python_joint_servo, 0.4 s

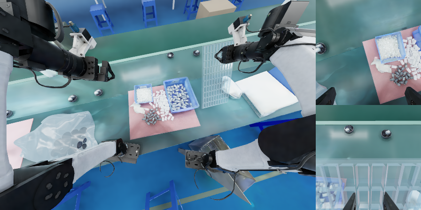R joints -9 104 96 -38 -23 -20, 499 -237 250, 69 29 -66, 37 -93 -3, 37. L joints 12 78 98 -84 6 10, 275 273 307, 44 -1 -90, 1 -100 1, 95. Camera 64 8 572, 38 9 -92, 12 -99 -5
right.servo_j([-0.149, 1.811, 1.682, -0.669, -0.403, -0.350])
right.gripper.move(0.037)
left.servo_j([0.217, 1.356, 1.702, -1.474, 0.106, 0.177])
left.gripper.move(0.095)

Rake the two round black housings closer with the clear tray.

right.servo_j([-0.153, 1.745, 1.689, -0.636, -0.424, -0.332])
right.gripper.move(0.000)
